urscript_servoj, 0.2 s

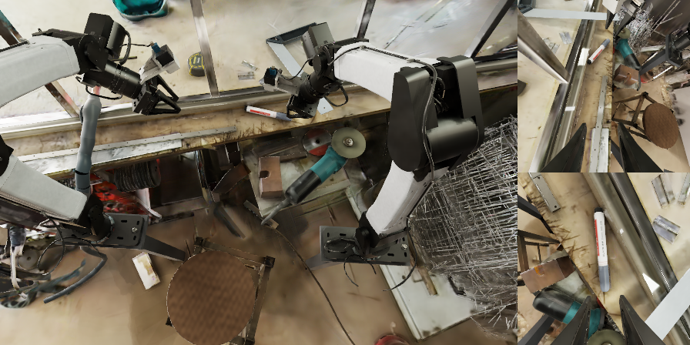R joints 21 106 72 -42 -15 -51, 345 -135 181, 12 34 -93, 96 -27 3, 39. L joints -8 91 61 -47 44 51, 294 160 250, 7 -70 -71, -91 -33 24, 43. Camera -101 -67 823, 37 2 -93, 6 -100 0
servoj([0.3743, 1.8504, 1.2554, -0.7272, -0.2665, -0.8977]) # right
rq_move(150) # right
servoj([-0.1469, 1.5918, 1.0709, -0.8136, 0.7607, 0.8860]) # left
rq_move(139) # left

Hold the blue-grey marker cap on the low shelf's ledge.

servoj([0.3903, 1.8923, 1.2880, -0.7091, -0.2921, -0.9395]) # right
rq_move(153) # right
servoj([-0.1619, 1.6221, 1.0837, -0.8213, 0.8147, 0.9226]) # left
rq_move(141) # left
